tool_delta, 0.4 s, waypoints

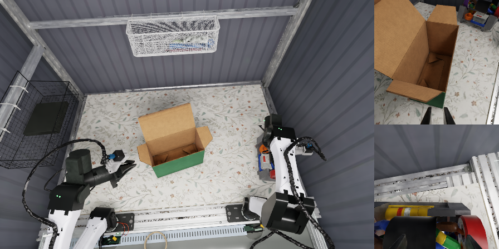R 400 784 296, 60 80 -5, -11 2 -99, 58. L -214 704 243, 74 48 48, 54 2 -84, 12. Camera 962, -1 86 51, 100 1 0

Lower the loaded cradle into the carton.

R499507550497502499500 L500502504497501500499
